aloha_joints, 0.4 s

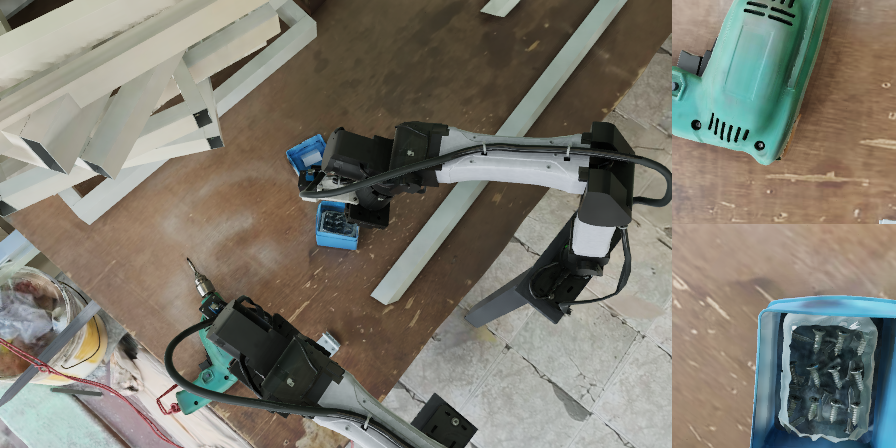R joints 30 107 92 -58 -9 -2, 350 4 142, 17 30 -94, 57 -81 -15, 9. L joints 6 81 76 -63 -1 4, 316 266 192, 36 6 -93, 4 -100 -5, 44. Camera 182 244 1135, 17 -21 -96, -76 -65 0
[0.099, 1.419, 1.321, -1.107, -0.018, 0.073, 0.48, 0.521, 1.863, 1.609, -1.020, -0.165, -0.041, 0.09]

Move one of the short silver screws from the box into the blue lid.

[0.190, 1.358, 1.284, -1.133, 0.001, 0.139, 0.48, 0.539, 1.901, 1.654, -1.019, -0.153, -0.036, 0.09]
